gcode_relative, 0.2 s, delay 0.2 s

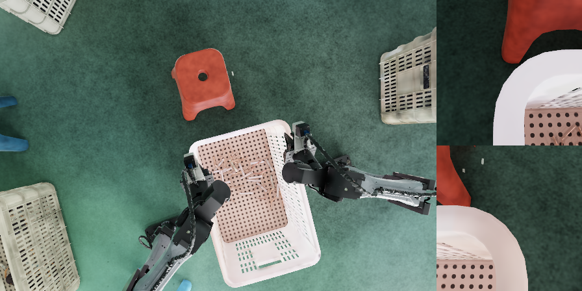R 247 -171 271, 69 -4 -72, -6 -100 0, 12. L 269 159 270, 68 -6 -73, -8 -100 0, 12. Camera 351 86 985, -7 -3 -100, -34 -94 5

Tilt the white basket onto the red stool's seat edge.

T1 G91 G1 X0.1 Y2.2 Z24.1 A-0.6 B-2.7 C0.2 S0.0
T2 G91 G1 X-3.0 Y3.3 Z26.9 A-0.1 B-3.6 C0.6 S0.0
